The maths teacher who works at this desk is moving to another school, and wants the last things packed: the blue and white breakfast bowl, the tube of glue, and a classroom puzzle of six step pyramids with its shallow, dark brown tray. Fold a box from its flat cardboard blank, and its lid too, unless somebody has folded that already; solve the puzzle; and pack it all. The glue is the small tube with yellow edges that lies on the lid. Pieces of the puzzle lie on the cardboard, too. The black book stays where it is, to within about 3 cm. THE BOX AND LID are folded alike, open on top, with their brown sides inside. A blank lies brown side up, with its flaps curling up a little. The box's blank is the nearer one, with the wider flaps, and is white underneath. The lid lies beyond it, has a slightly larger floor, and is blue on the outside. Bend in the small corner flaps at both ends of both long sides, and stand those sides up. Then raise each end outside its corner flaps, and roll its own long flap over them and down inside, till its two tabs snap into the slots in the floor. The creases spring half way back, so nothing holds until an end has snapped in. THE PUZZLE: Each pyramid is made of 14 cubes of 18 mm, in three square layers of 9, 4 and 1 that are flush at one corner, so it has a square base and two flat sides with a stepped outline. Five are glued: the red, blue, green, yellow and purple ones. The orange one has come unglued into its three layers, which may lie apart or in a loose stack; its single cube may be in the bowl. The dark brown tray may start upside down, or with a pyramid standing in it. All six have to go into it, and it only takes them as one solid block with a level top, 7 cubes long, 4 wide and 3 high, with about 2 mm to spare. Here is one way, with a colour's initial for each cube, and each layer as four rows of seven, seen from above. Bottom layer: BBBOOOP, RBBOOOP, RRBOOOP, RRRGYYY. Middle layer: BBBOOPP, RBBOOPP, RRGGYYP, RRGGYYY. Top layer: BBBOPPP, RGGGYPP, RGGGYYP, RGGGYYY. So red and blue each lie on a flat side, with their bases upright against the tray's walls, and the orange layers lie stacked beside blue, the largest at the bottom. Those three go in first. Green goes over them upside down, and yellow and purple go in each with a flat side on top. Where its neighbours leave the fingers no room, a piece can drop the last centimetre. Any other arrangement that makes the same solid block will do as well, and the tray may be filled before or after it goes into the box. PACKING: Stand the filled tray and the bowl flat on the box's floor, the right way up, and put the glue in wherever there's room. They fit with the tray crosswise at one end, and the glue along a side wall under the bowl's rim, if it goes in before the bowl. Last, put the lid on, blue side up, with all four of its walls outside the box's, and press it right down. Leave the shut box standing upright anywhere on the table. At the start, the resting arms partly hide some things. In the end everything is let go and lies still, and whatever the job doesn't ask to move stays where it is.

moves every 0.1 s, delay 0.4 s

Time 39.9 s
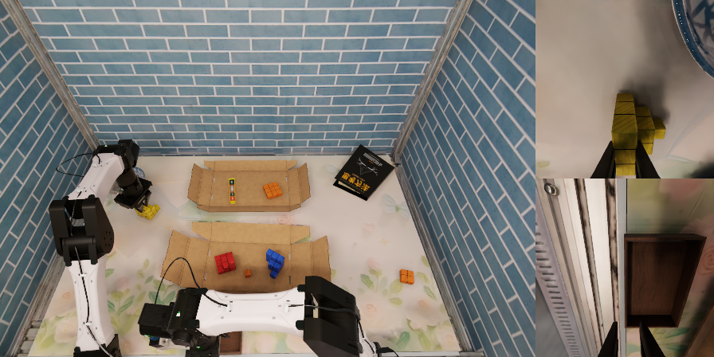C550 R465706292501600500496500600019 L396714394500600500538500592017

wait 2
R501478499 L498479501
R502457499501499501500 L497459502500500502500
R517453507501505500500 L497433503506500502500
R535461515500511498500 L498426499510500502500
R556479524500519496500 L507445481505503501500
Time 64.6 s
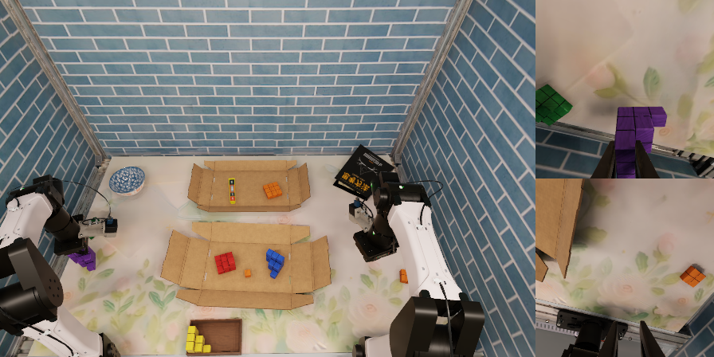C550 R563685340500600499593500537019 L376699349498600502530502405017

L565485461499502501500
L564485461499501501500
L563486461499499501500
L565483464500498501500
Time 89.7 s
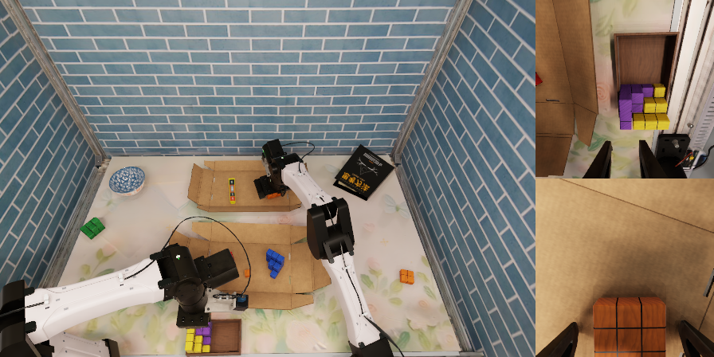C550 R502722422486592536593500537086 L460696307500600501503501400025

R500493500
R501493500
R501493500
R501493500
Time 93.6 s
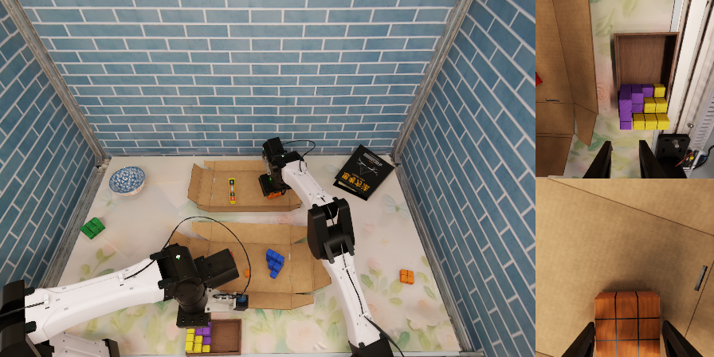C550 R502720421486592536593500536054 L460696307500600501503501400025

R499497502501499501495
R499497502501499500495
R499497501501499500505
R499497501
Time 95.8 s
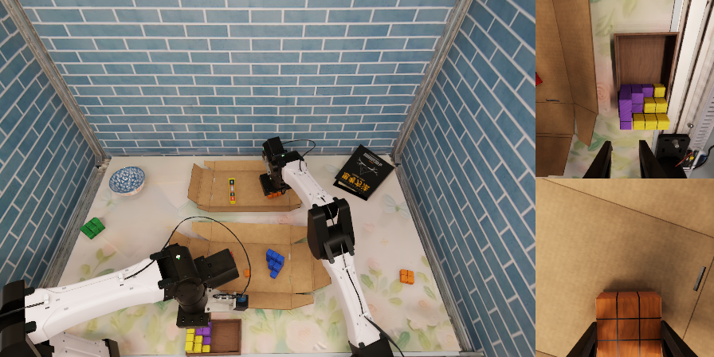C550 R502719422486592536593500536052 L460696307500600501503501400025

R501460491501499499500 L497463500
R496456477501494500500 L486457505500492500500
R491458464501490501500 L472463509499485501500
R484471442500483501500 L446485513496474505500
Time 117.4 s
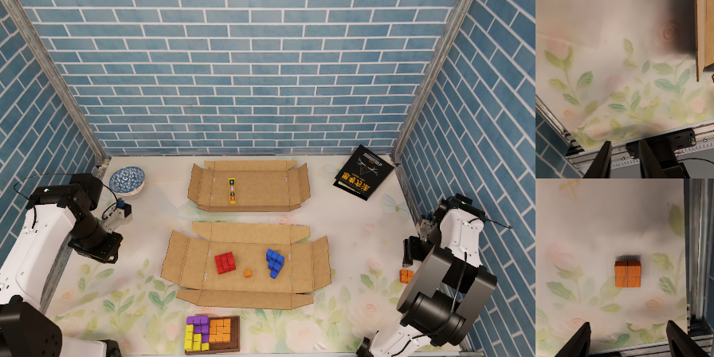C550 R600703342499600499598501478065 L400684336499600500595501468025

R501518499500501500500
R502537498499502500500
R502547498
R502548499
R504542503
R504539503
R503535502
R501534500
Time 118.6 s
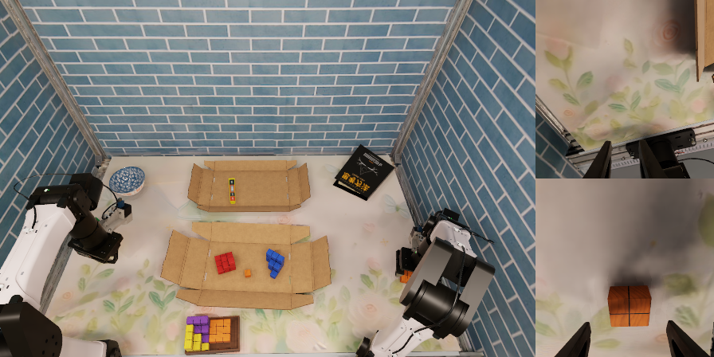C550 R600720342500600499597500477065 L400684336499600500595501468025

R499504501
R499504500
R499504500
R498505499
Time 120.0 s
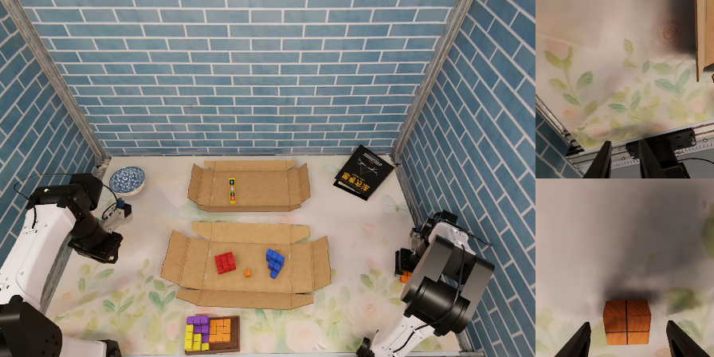C550 R601721343501600500597499477065 L400684336499600500595501468025

hold
hold
R500500500501499500495
R500500500500499500495
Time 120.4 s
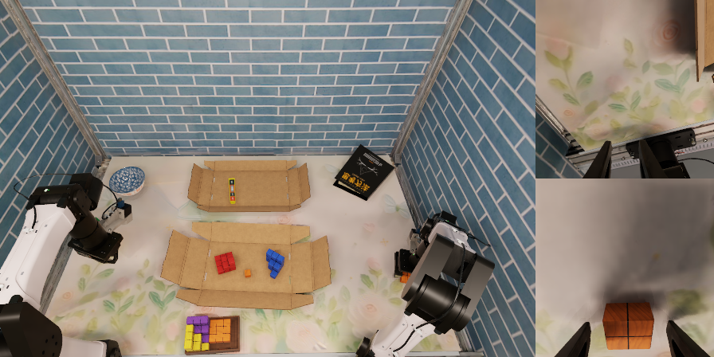C550 R601722343500600499597500477065 L400684336499600500595501468025

R500500500500500500490
R500500500500500500490
R500500500500500500490
R500500500500500500490
R500500500500500500490
R500500500500500500490
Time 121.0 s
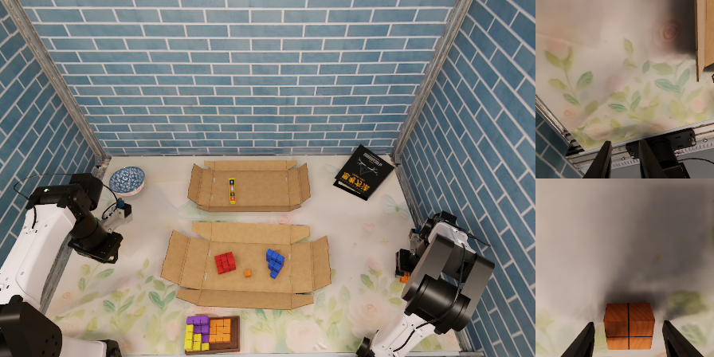C550 R601722343500600499597500477054 L400684336499600500595501468025

R500500500500500500490
R500500500500500500490
R500500500500500500490
R500500500500500500490
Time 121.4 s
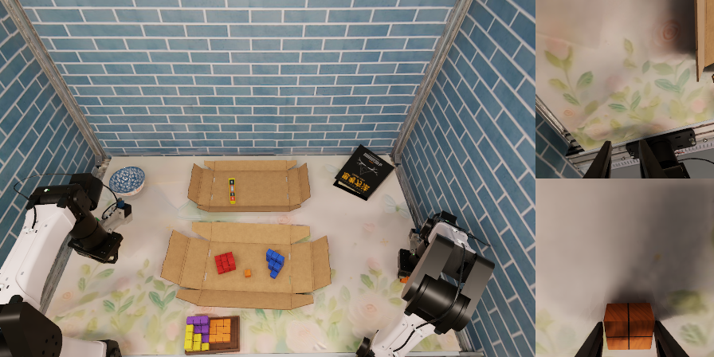C550 R601722343500600499597500477040 L400684336499600500595501468025

R500500500500500500495
R500500500500500500495
R500500500500500500495
R500500500500500500505
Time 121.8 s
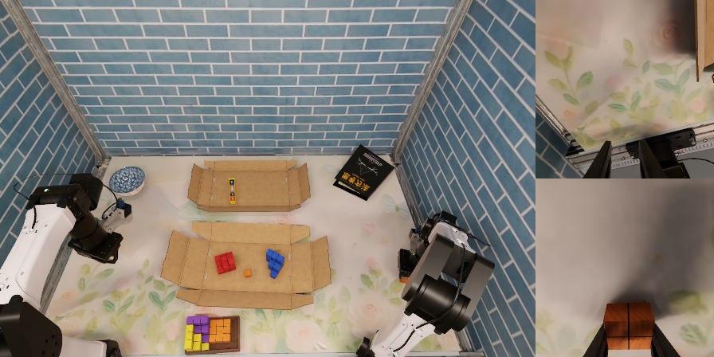C550 R601722343500600499597500477034 L400684336499600500595501468025

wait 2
R502478500500501499500
R504456501500502498500
R504437501
R502427498501501497500
R477443485498492500500
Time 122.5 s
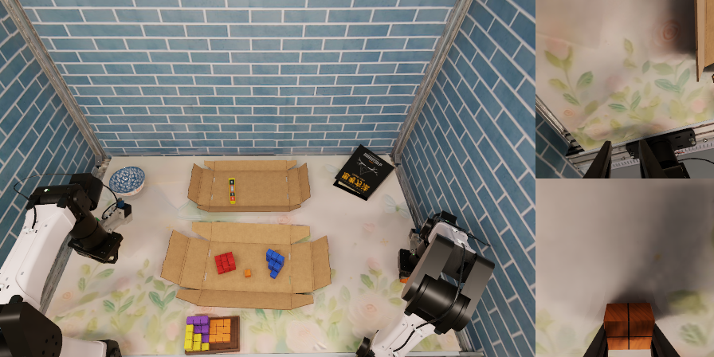C550 R600722343499600499597500477034 L400684336499600500595501468025

R453462473494484502500
R431481466492475503500
R424491464493471501500
R425496465495471500500
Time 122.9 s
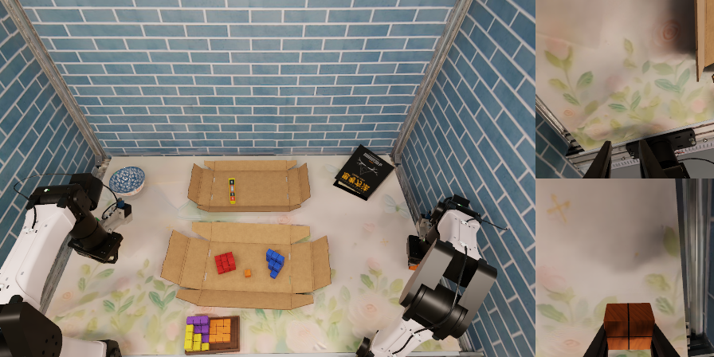C550 R602703347503600504598498478034 L400684336499600500595501468025

R429496469497472499500
R432497472498473498500
R433498473498474498500
R434499473498475498500
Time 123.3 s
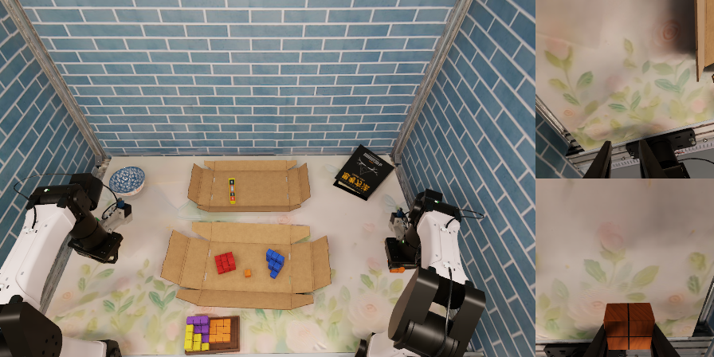C550 R581699340500600500600500505034 L400684336499600500595501468025

R436498474499477497500
R434496479501478498500
R431494485503478499500
R429494488504479500500
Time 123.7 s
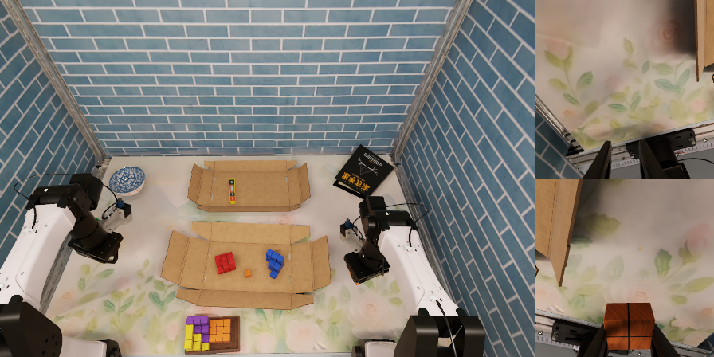C550 R553698331500600499588501547034 L400684336499600500595501468025

R426494490504479501500
R426496489504478501500
R426496488504477501500
R427496487504476501500
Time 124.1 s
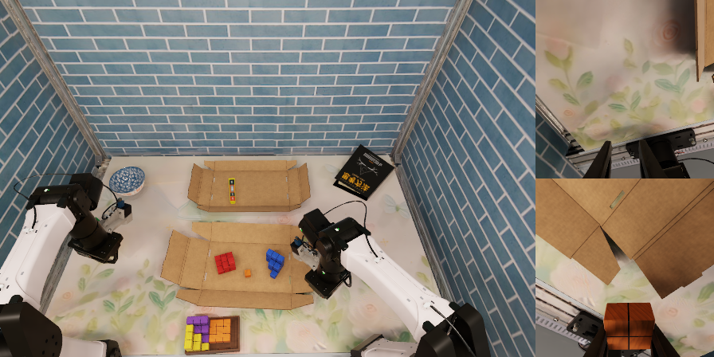C550 R528697323501600498567501574034 L400684336499600500595501468025

R428496485503474501500
R430496484502473500500
R432497483502472499500
R435499484502471498500
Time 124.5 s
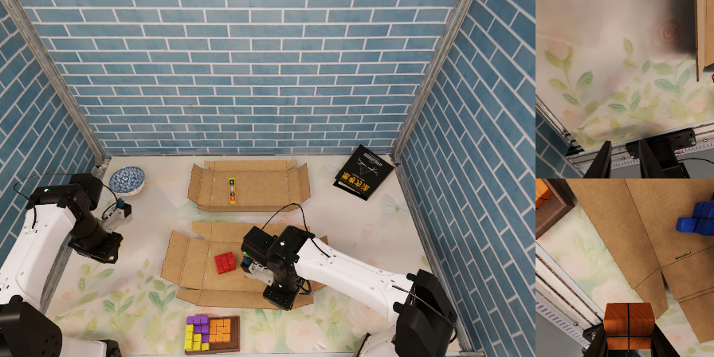C550 R506697317501600498544501590034 L400684336499600500595501468025

R439501484502471498500
R460517490501479498500
R481533495501486497500
R498528500501493497500
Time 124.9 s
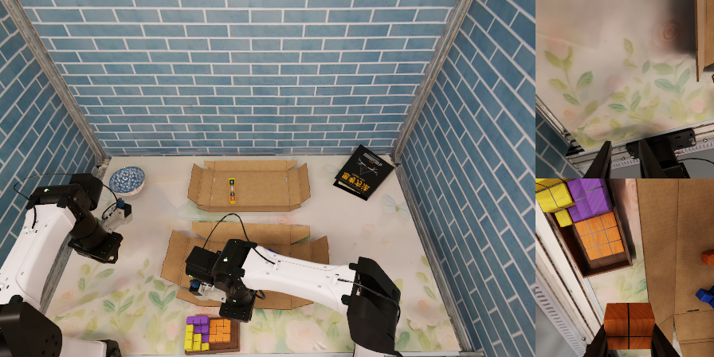C550 R477697309500600499511501599034 L400684336499600500595501468025

R500517503502497499500
R498501505
R500493507502501502500
R502492506
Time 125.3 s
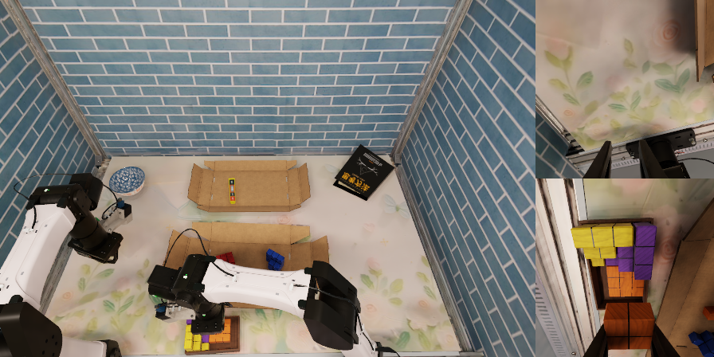C550 R467704305503600498492502600034 L400684336499600500595501468025

R501493506
R501493505
R501493505
R501493504
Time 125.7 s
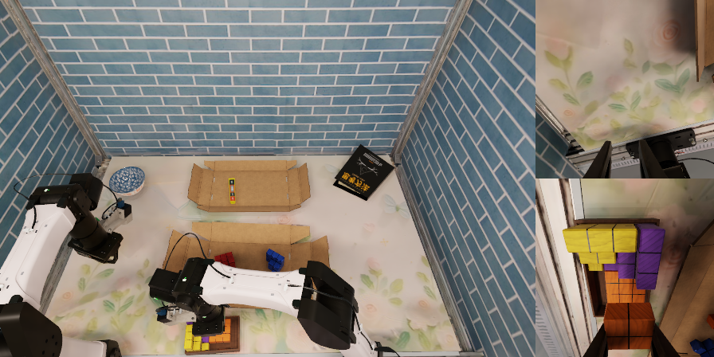C550 R467705306503600499492502600034 L400684336499600500595501468025

R501493504
R501493504
R501493504
R501493504
R501493504
R501493504
R501493503
R501493503
R500494502
R500495501
R500496501
R499496501
R499496501
R499496501
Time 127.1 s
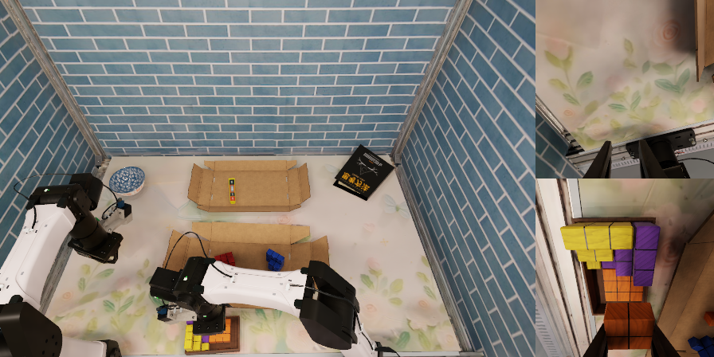C550 R467704306502600499492501600034 L400684336499600500595501468025

R499496501
R500496501
R500497501
R500497501
R500497501
R500498501
R503506501
R506514501501499501500
R506521500
R504524501
R497524501501499501500
R494525500500499500500
R495520500
R498519499
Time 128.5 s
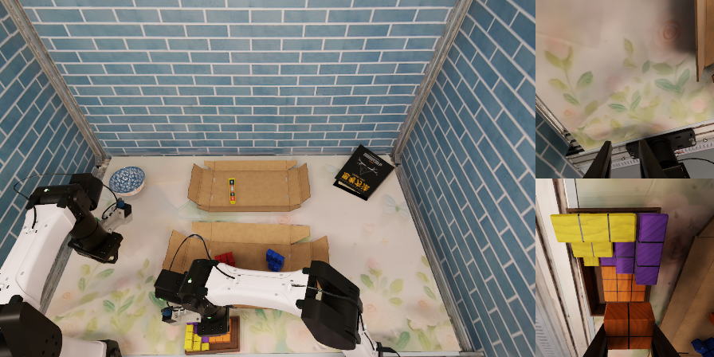C550 R470708306503600500491501600035 L400684336499600500595501468025

R500513500499500498500
R500507500499501499500
R501507500
R501507500
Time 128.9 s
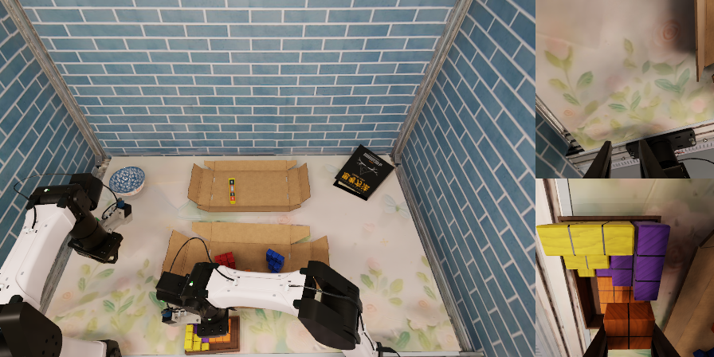C550 R467710307500600501491499600035 L400684336499600500595501468025

R501507500
R501507499
R500507499
R500507499
R500507499
R500507499
R500507499
R500507499
R501505499
R501503499
hold
R501501499
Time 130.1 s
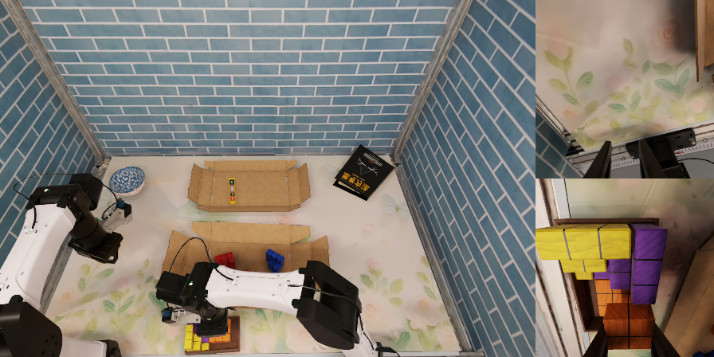C550 R467711307500600500491500600034 L400684336499600500595501468025

R502501499
R502501499
R502501499
R502501499
R502501499
R502501499
R501501499
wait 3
R502508498500499499500
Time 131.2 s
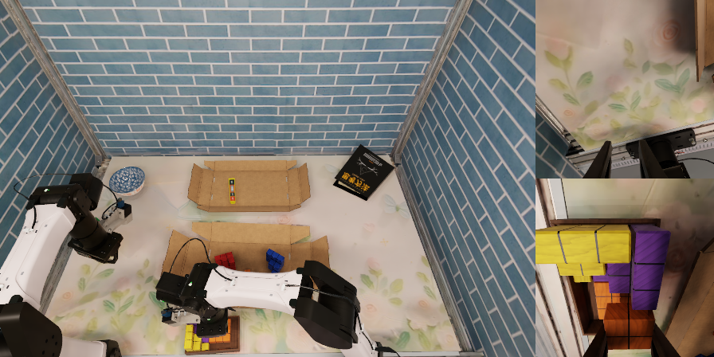C550 R467712307501600500492500600034 L400684336499600500595501468025

R504517498
R503520498
R500519499
R491507503
R486497506502499503500
R486495507501499503500
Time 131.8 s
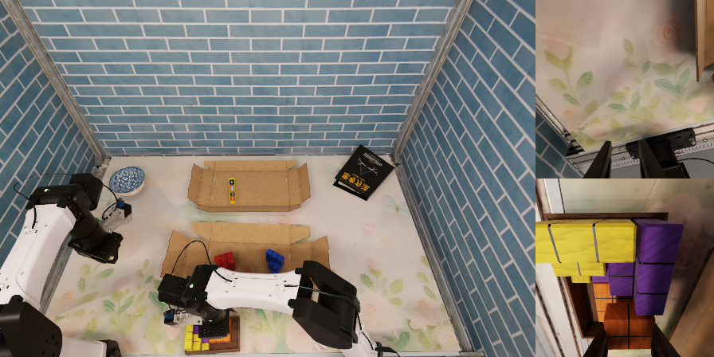C550 R469716306503600500492501600035 L400684336499600500595501468025

R488496507
R493496506
R494496504
R494496503
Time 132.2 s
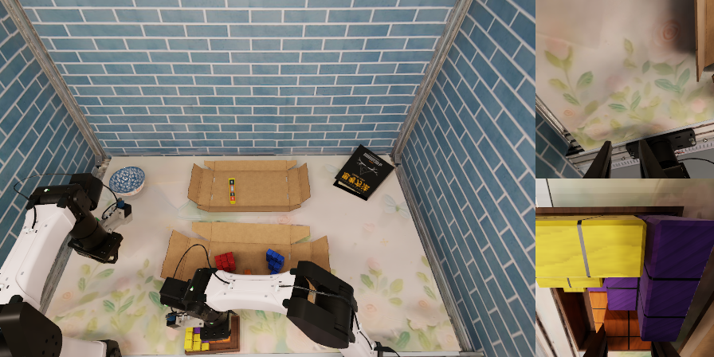C550 R468718307503600500492501600035 L400684336499600500595501468025

R494496502
R494499503
R494503502
R494503502
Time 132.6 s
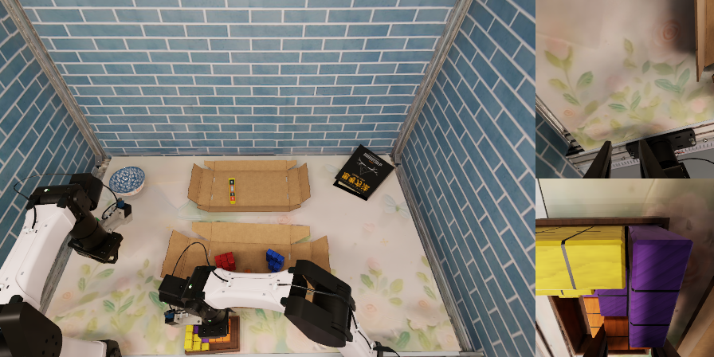C550 R468718308502600500492501600034 L400684336499600500595501468025

R494503502
R495501501
R496499500500500501500
R496499500
R495499500
R494499500
R494499501
R494499500
R494499500
R494499500
R494499501
R494499501
R494499501
R494499500
R494499500
R495499501
R496499501
R496499501
R495499501
R495499501
R495499501
R496499501
R496499501
R496499501
R496499500
R496499500
R497499501
R497499501
R496497501500499500500
R495494500
R496494500
R499495500
R499496501
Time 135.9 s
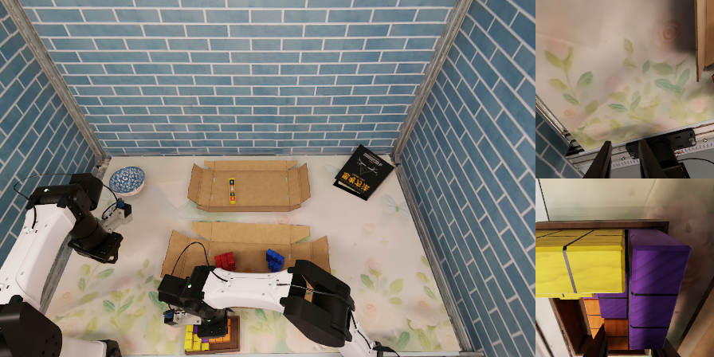C550 R467718308502600499492501600034 L400684336499600500595501468025

R498496502501500501500
R498496502
R498496502
R498496502
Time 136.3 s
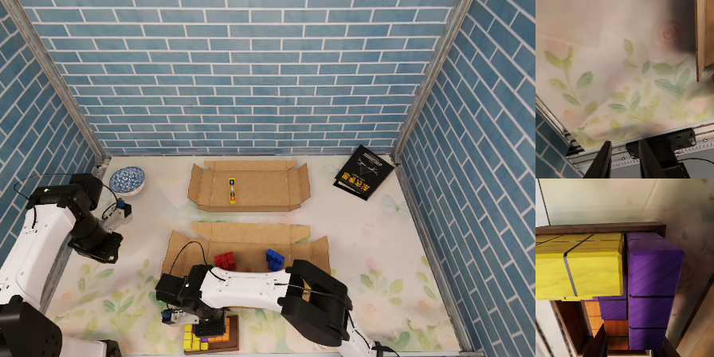C550 R466717308502600499492501600034 L400684336499600500595501468025

R498496502
R497496501
R498497501
R498497501
R499498501
R500498501
R500498502
R500498502
R500498501
R499498501
R499498501
R499498501
R499498501
R500498501
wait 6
R500499501500500500514
R500499500500500500509
R500499500500500500505
hold
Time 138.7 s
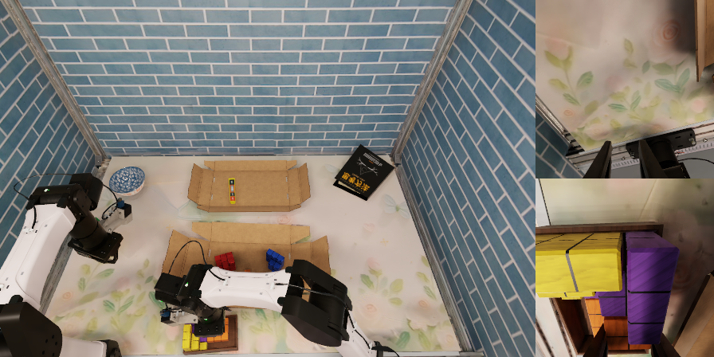C550 R465717308501600499492501600034 L400684336499600500595501468025

hold
hold
hold
hold
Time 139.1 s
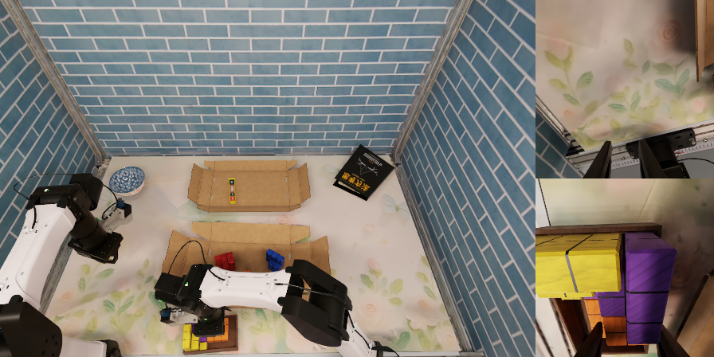C550 R465717308501600500492501600044 L400684336499600500595501468025

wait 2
R501481499
R500462498500499501500
R501447498
R505441498
R513441499499501498500
R519444500499503496500
R541461503498510494500 L526502504500509500500
R560476506497517492500 L552505507501519500500
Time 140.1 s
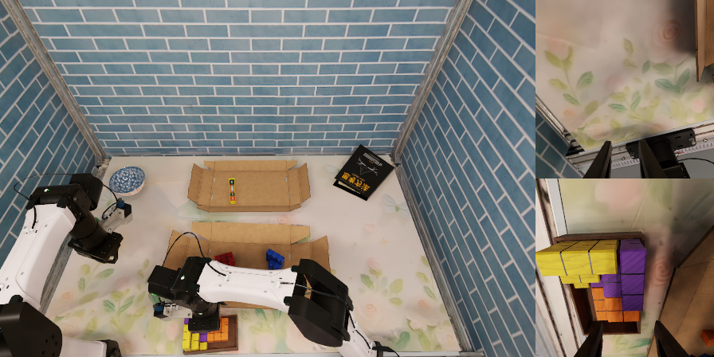C550 R462704309497600500492499600044 L400684336499600500595501468025

R577489514497524494500 L572506509502525500508
R579495519499529497500 L575507510502524500508
R577498520500531499500 L573508510501522500508
R573498521501531501500 L573506512502522499500
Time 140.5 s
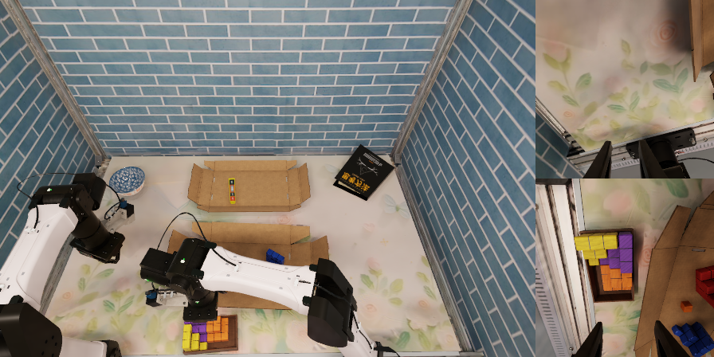C550 R468690311498600500498500600044 L407684337499600500591501458025

R572499520500531501500 L573505512502523499506
R575501519500530499500 L574505511502524499505
R576502517499529499500 L574505509501525499507
R577502514497527498500 L573506507500525500500
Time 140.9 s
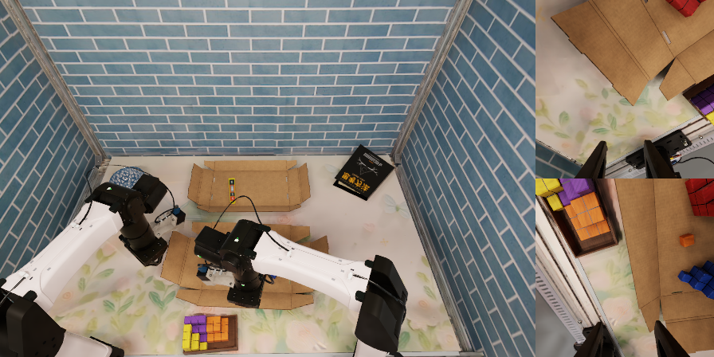C550 R495687318501600499529500596044 L432687339499600500572501431036

R577502513497526498500 L571506505499526501506
R575503512496525498500 L570507503499527502500
R573502513497524499500 L564511501498526502505
R571500516497523500500 L558515501498525502500
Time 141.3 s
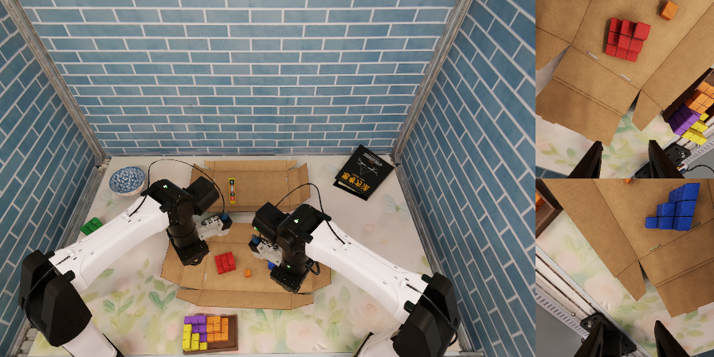C550 R520686327500600501561500580044 L457689341500600501550501414044

R571500518498522500500 L536530500498518503500
R570499521499522501500 L518544499498511503500
R544500516499512501500 L504536498498506503500
R518503508498503501500 L503524501499503501500
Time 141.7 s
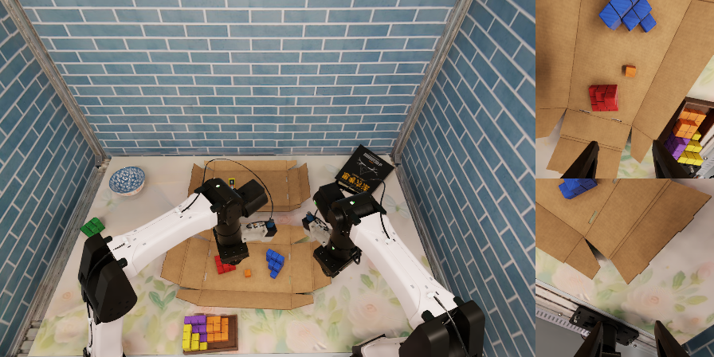C550 R545685335500600500584500554044 L481691343501600502525501403050

R498503501499496501500 L505507507501501498500
R496501499499496501500 L502500507501498498500
R496501498 L501500505
R496501498 L501500504
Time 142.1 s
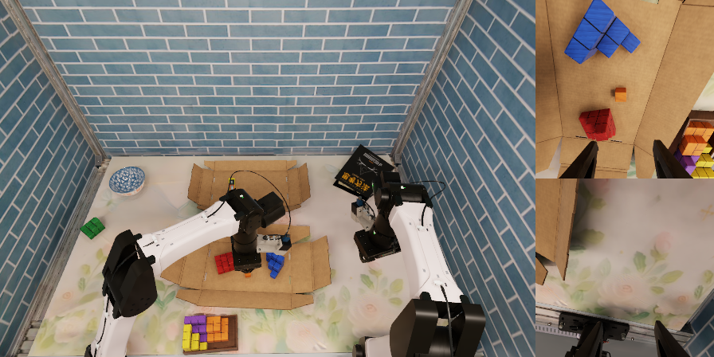C550 R564685341501600500594499533044 L485700342498600499517500401050

R496501499 L501500504
R496501498 L501500504
R496501499 L501500504
R497501499 L501500504
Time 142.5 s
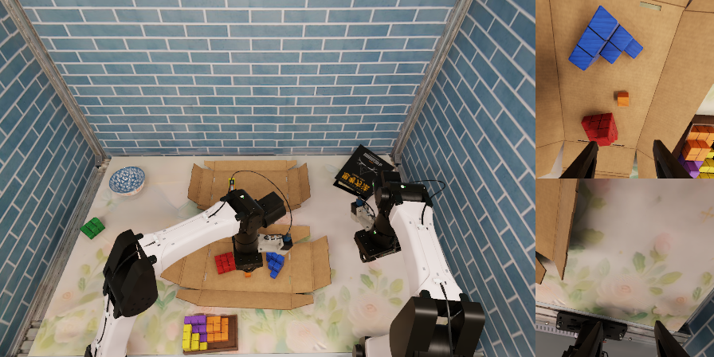C550 R564685341501600500594499535044 L485700343499600500516500401050

R497501498 L501500503
R497501498 L500502501
R497501498 L500503500
R497501499 L500503499
R497501499 L500503499
R497501499 L500503499
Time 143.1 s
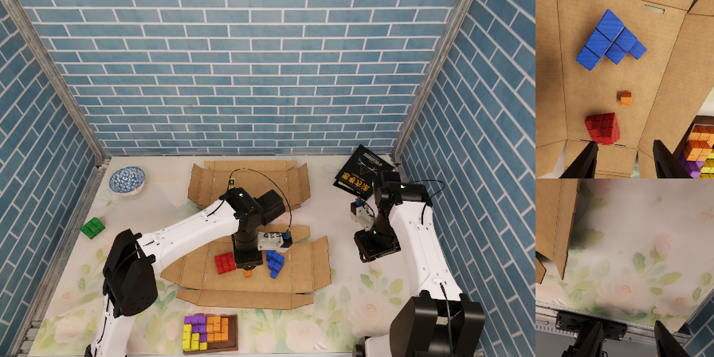C550 R564685341501600500594499535044 L485699344500600501517501402050

R497501498 L500503499
R497501499 L500503499
R497501499 L500503499
R497501499 L500503499
R497501498 L500503499
R497501498 L500502499
R498501498
R498501499
R498501499
R498501499
R498501499
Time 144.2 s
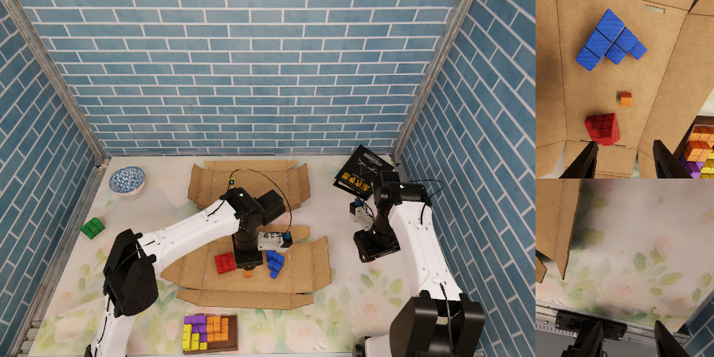C550 R563685341501600500593500537044 L486700344500600500518500402050

R498501499
R498501499
R499501499
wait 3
L502516499500501500500
L504532498
L504540498
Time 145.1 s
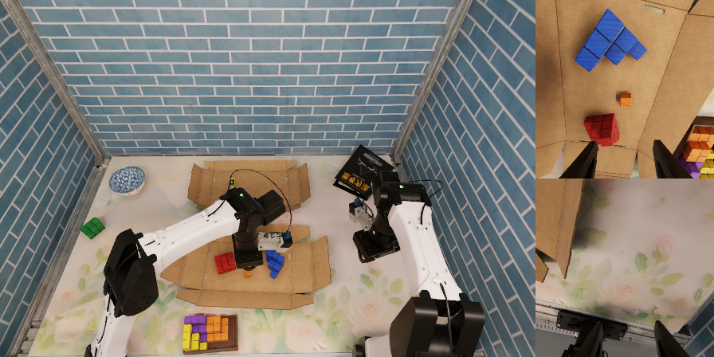C550 R563685341500600499593500537044 L486700344500600500518500402050

L507538501
L509530504502501497500
L509526504503501496500
L508523503503501497500
L507522502502501497500
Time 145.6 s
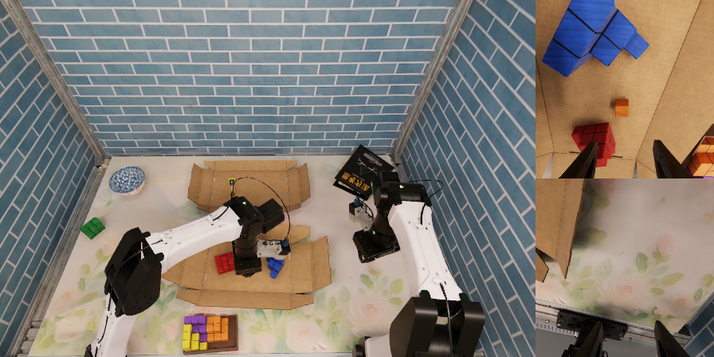C550 R563685341500600499593500537044 L484711343497600498518498402050

L507514502502501498500
L506507502
L504500502
L501497501
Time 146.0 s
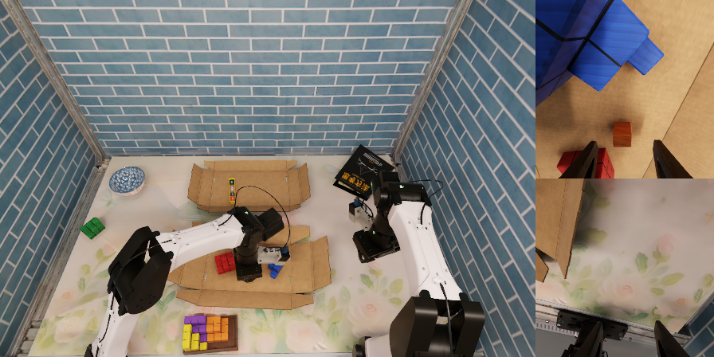C550 R563685341500600499593500537044 L485719343498600499518499402050

L501497501
L501497500
L501497500
L501497500
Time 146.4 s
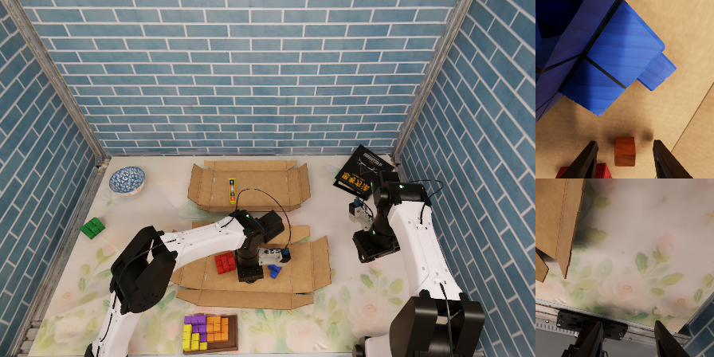C550 R563685341500600499593500537044 L485721344499600499518500402050

L501497500
L501497499
L501497499
L501497500
L501497500
L501497500
L501497500
L501497500
L500497500
L500497500
L500497500
L500497500
L500497500
L500498500
L501497501
L501497501
L501496501
L501496501
L501496501
L501496501
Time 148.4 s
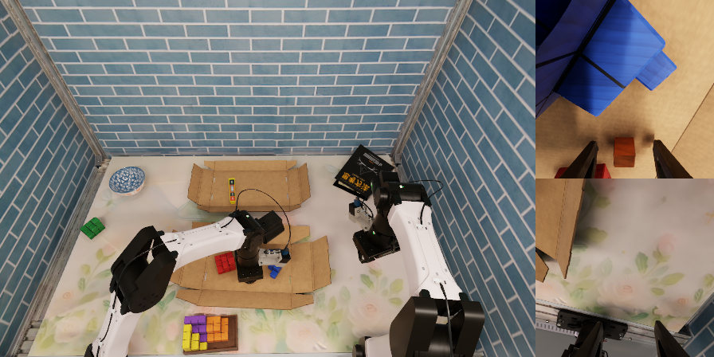C550 R563685341500600499593500537044 L485722344499600499517499402050

L501496501
L503498500500502499500
L505500499500504499500
L505500499500503499500
L505500499
L503497501
L502494503501499499500
L502494503
L502494503
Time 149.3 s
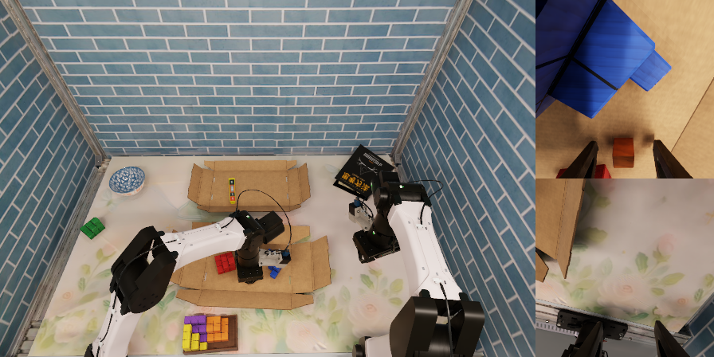C550 R563685341500600499593500537044 L486722343499600499515500401050

L502494503
L501494503
L501494503
L501495502
L501496501
L500497501
L500498501
